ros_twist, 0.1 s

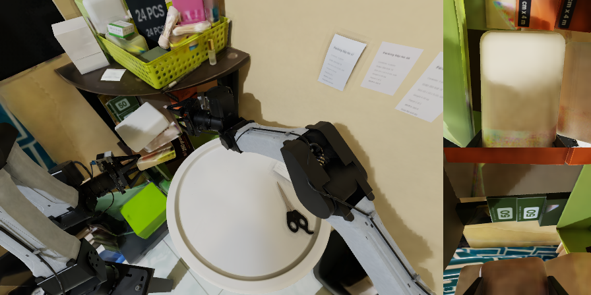R 448 233 129, 25 96 -13, -6 -12 -99, 53. L 310 332 48, 78 -60 -19, 19 -6 98, 49. Camera 30 -5 567, 57 13 -81, 13 -99 -7

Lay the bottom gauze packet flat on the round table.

right_twist: {linear: {x: 0.000, y: 0.000, z: -0.004}, angular: {x: 0.03, y: 0.00, z: 0.01}}
right_gripper: {position: 0.046}
left_twist: {linear: {x: -0.164, y: 0.062, z: 0.028}, angular: {x: 0.10, y: 0.13, z: 0.37}}
left_gripper: {position: 0.036}
